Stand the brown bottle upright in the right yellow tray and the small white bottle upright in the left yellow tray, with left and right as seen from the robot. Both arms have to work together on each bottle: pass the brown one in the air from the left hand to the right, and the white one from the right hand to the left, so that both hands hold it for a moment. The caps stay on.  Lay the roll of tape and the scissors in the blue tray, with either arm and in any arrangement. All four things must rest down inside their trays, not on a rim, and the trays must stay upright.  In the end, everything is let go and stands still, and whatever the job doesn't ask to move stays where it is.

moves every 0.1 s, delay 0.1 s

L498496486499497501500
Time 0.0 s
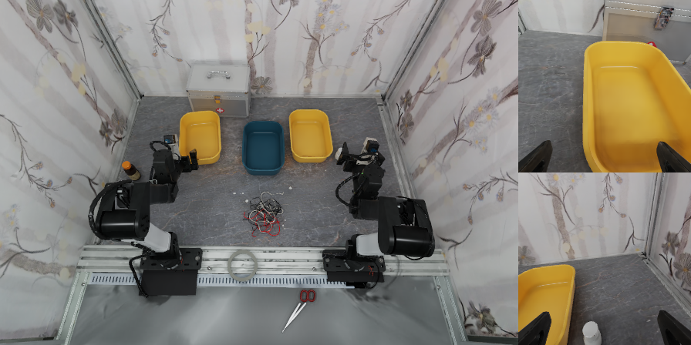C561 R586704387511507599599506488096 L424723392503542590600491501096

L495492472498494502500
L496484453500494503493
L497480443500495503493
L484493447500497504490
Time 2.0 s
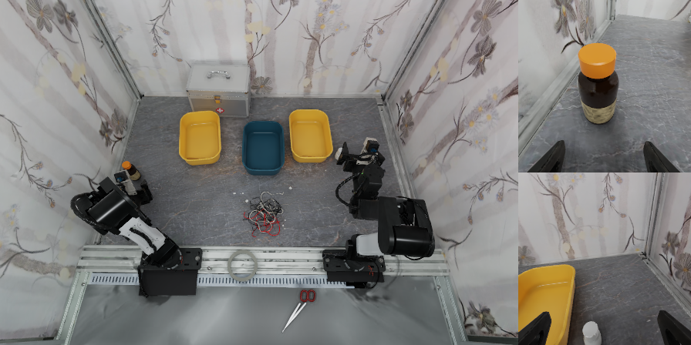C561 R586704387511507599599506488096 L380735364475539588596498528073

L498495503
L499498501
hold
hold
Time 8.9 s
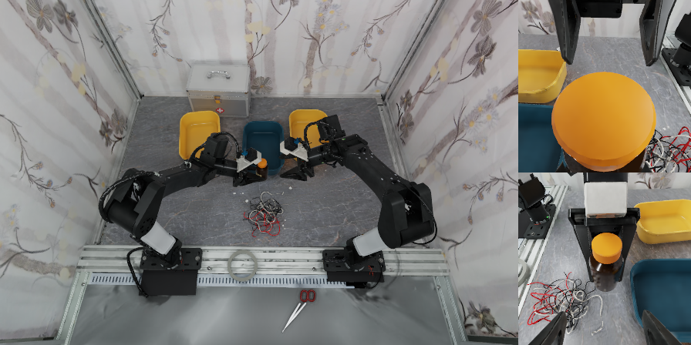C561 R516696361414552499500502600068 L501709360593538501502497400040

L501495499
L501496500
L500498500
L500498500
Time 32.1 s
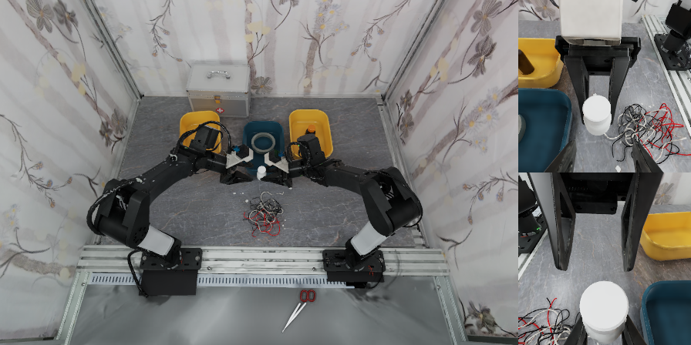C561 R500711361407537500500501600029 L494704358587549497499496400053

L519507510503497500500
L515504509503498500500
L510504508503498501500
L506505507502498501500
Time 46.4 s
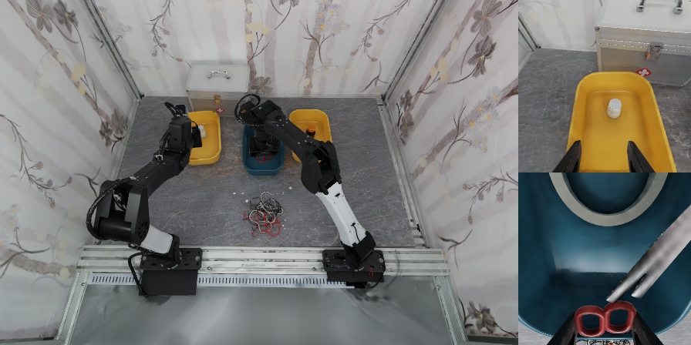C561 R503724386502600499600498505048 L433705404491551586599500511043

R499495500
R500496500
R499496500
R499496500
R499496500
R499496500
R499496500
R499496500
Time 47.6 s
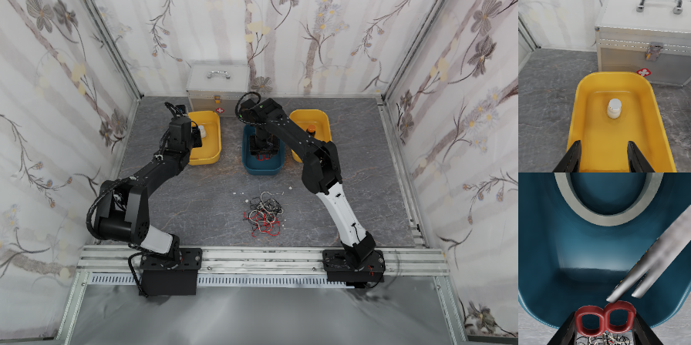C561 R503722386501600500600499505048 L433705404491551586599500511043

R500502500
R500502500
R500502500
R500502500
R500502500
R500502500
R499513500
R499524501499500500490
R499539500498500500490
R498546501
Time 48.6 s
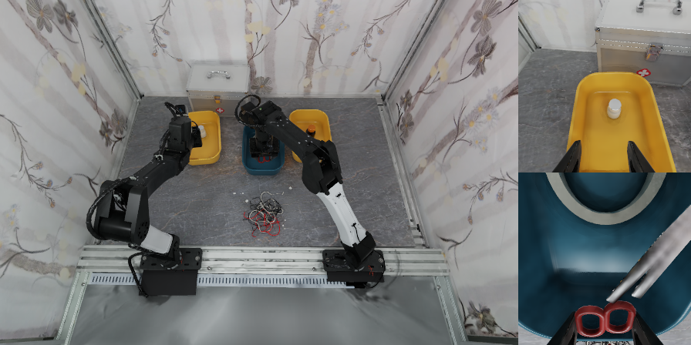C561 R503726385502600498600498505048 L433705404491551586599500511043

R496541502500500502490
R494532504501499503490
R491518507503499504490
R493515504502499503490
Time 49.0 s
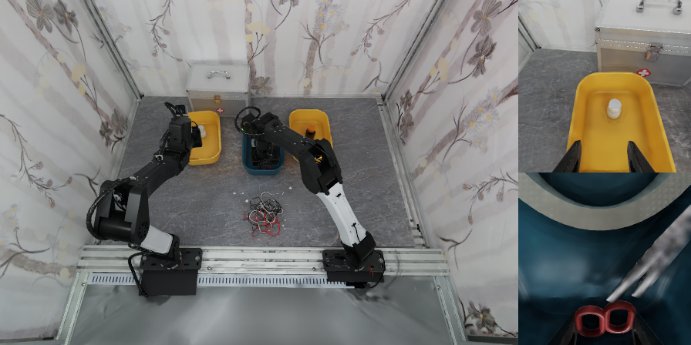C561 R504739384503600497600497505048 L433705404491551586599500511043

R497513501
R498510500
R498507500
R498505500
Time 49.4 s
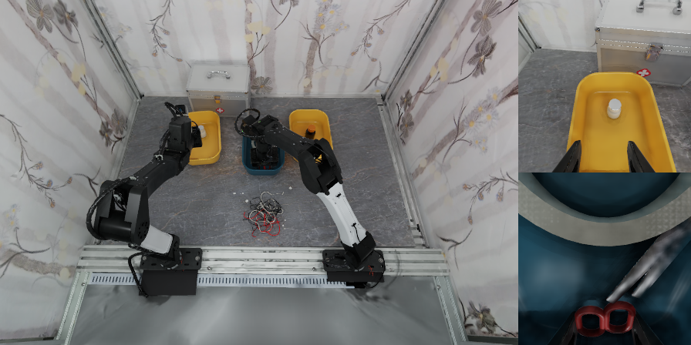C561 R504741385502600498600498505048 L433705404491551586599500511043

R499505499
R499505499
R499505498
R499503499
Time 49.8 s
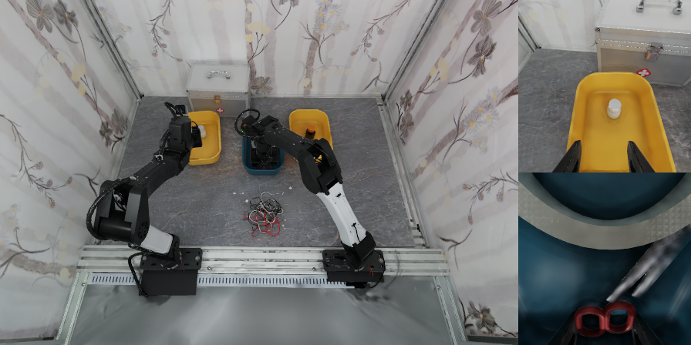C561 R503741385502600498600498505048 L433705404491551586599500511043

R500503499
R501503499
R501503499
R501503499
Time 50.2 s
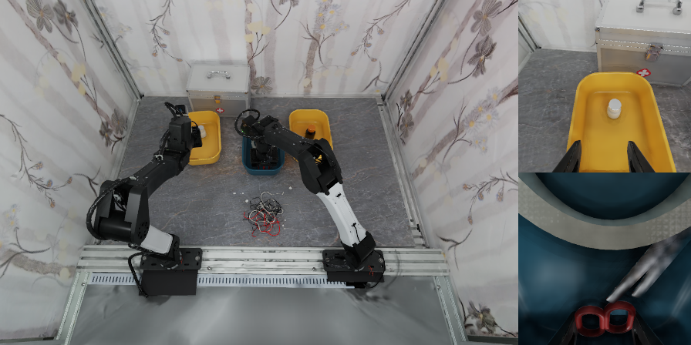C561 R503741385501600498600499505048 L433705404491551586599500511043

hold
hold
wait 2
R500501500499501499514
R500501500499501499510
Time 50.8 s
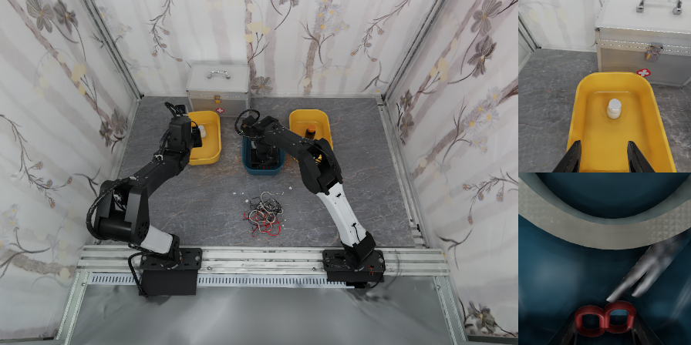C561 R503742385501600498600499506048 L433705404491551586599500511043

R500501500499501499509
hold
hold
R501502500
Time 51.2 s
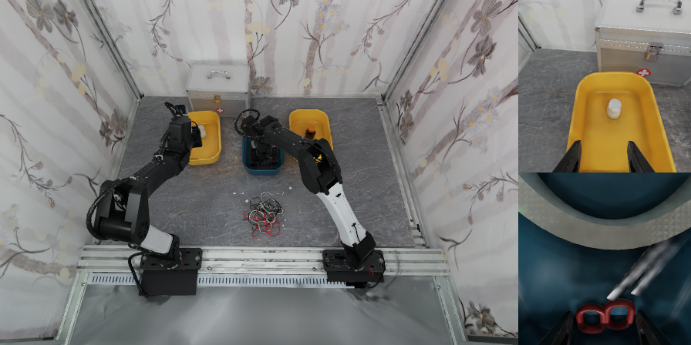C561 R503741385501600498600499506058 L433705404491551586599500511043

R502495498
R502486498
R501467498
R501449499
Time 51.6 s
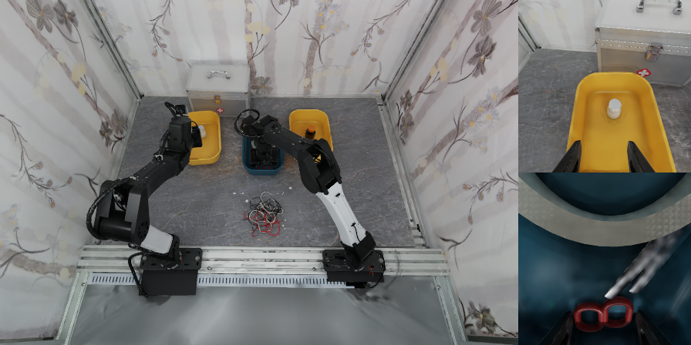C561 R503739384503600496600498506058 L433704404491551586599500511043

R506438493
R514436483
R527442468
R534440461
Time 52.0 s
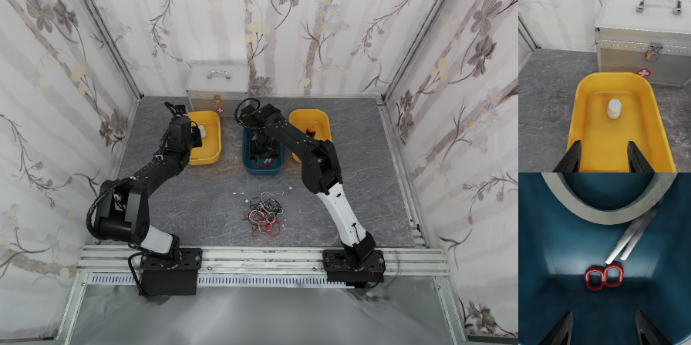C561 R504727383502600496600498506058 L433704404491551586599500511043

R534442460
R531449463
R524463473
R519475478
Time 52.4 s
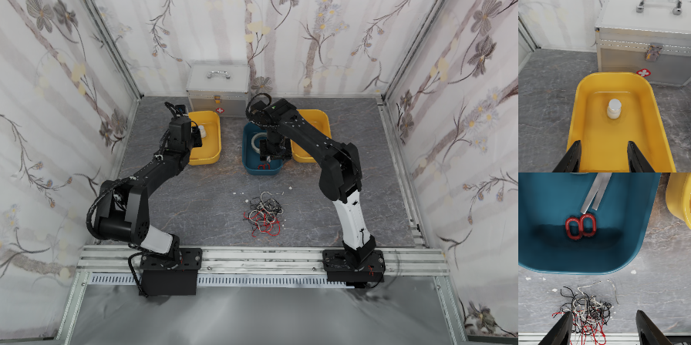C561 R513710372502600496600498506058 L433704404491551586599500511043

R512485487
R508490492
R505492495
R505492495
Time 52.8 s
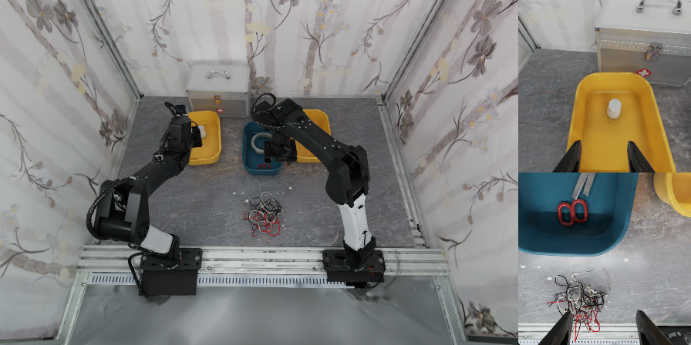C561 R516707369503600496600497506058 L433704404491551586599500511043

R505491496
R505491496
R503491498503500502500
R502493499
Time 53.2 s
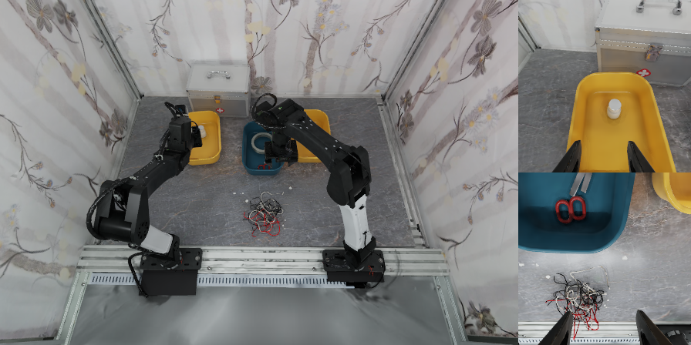C561 R517706368503600496600498506058 L433704404491551586599500511043

R501498501
R499501502
R499503503
R499502503
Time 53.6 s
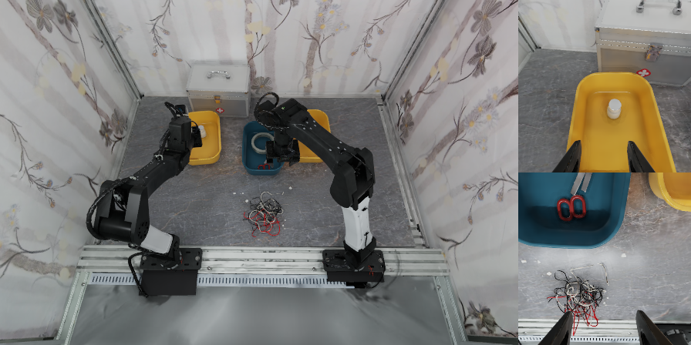C561 R517705367502600497600498506058 L433704404491551586599500511043

R499502502
R500502501
R500502501
hold
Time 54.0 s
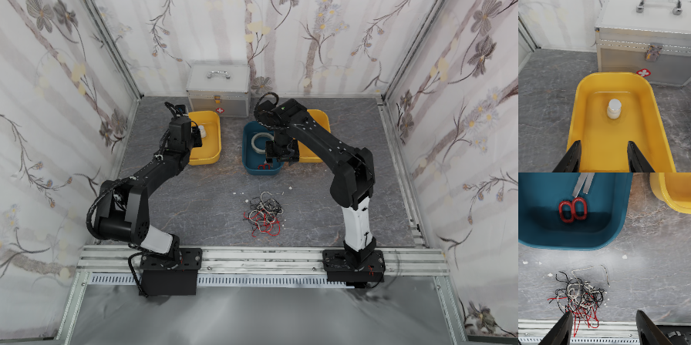C561 R517705367501600498600499506058 L433704404491551586599500511043

hold
hold
hold
hold
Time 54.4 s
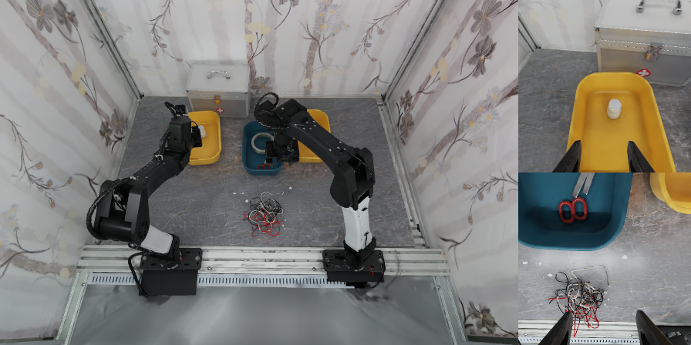C561 R517705368501600498600499506058 L433704404491551586599500511043

hold
hold
hold
hold
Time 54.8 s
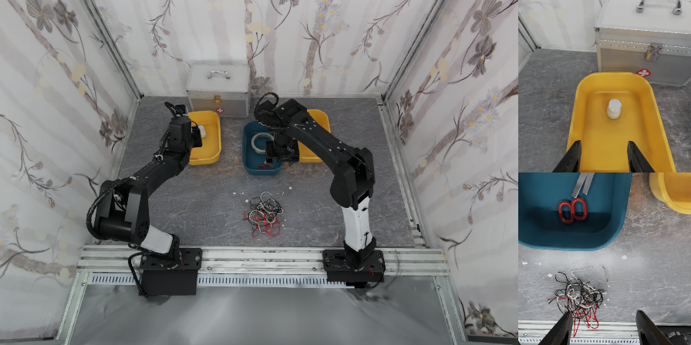C561 R517705368501600498600499506058 L433704404491551586599500511043

hold
hold
hold
hold
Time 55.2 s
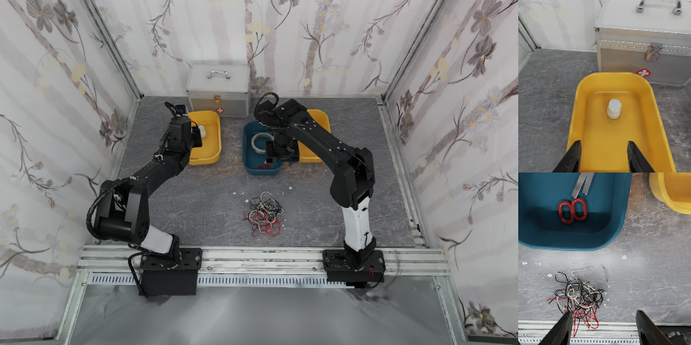C561 R517705368501600498600499506058 L433704404491551586599500511043

done
